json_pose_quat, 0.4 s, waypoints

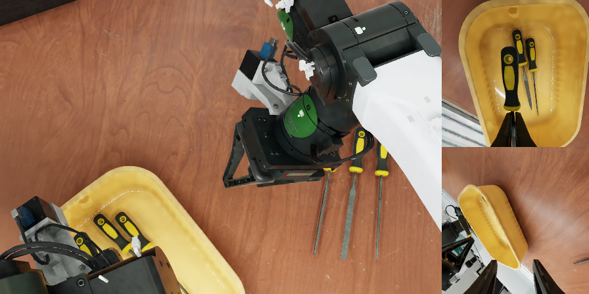R 298 0 123, -37 47 -80, 29 -76 -58, 41. L 155 128 105, 23 0 -97, 67 -72 16, 5. Camera 144 0 756, 28 5 -96, 18 -98 0
{"right": {"position": [0.298, 0.000, 0.123], "rotation": [0.282, -0.928, -0.200, 0.140], "gripper": 0.041}, "left": {"position": [0.155, 0.128, 0.105], "rotation": [0.042, 0.922, 0.370, 0.106], "gripper": 0.005}}

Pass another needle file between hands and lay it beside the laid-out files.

{"right": {"position": [0.271, 0.054, 0.144], "rotation": [0.268, -0.929, -0.225, 0.121], "gripper": 0.043}, "left": {"position": [0.166, 0.116, 0.117], "rotation": [0.140, 0.934, 0.295, 0.146], "gripper": 0.000}}
